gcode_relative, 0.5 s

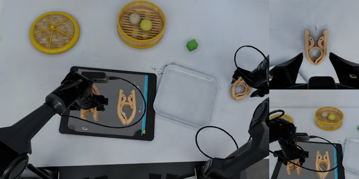R 326 -473 33, -2 1 -100, -65 -76 0, 84. L 241 141 76, -1 0 -100, 4 100 0, 63. Camera 3 26 901, 34 -6 -94, -3 -100 5

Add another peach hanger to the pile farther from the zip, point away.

T1 G91 G1 X-0.2 Y-0.7 Z-6.3 A0.0 B0.0 C-0.1 S83.1
T2 G91 G1 X-0.7 Y0.2 Z-3.4 A0.0 B0.0 C0.0 S61.2
